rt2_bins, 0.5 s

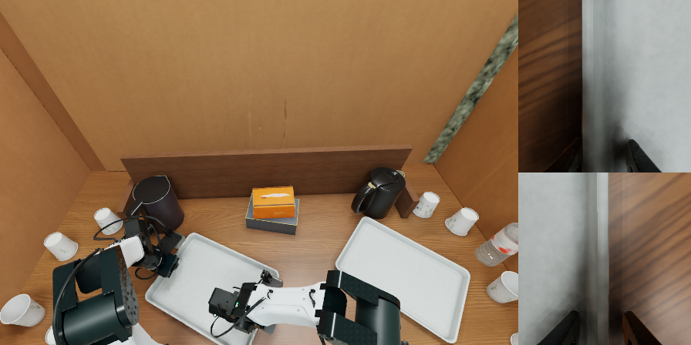R 165 26 18, 30 -17 -94, -46 -89 2, 25. L 311 328 17, 28 -17 -95, -45 -89 3, 24. Camera -43 31 820, 69 0 -73, -2 -100 -2

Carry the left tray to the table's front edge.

0 130 132 140 133 126 126 255 131 129 140 130 123 128 255
